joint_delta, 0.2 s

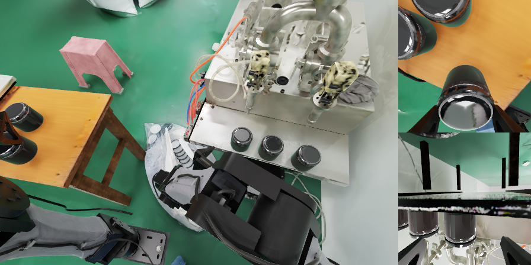R joints 67 126 69 -50 70 -70, 268 1 26, 81 -47 -34, 51 86 3, 91. L joints 59 94 105 -93 1 35, 154 488 248, 7 11 -99, 41 -91 -8, 62. Camera 51 -1 582, 47 15 -87, 16 -98 -8

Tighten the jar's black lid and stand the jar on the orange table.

R489506509477504498501 L519543527503512528484
